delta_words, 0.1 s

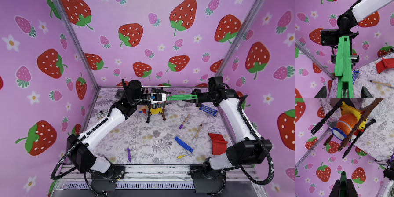R 222 566 466, -76 55 36, 4 58 -81, 10. L 104 467 390, 100 4 8, 4 59 -81, 47. Camera 882, -1 77 64, 100 1 0

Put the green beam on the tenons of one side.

R close 10 L left 1 up 2 away 1 tipaway 0 close 1
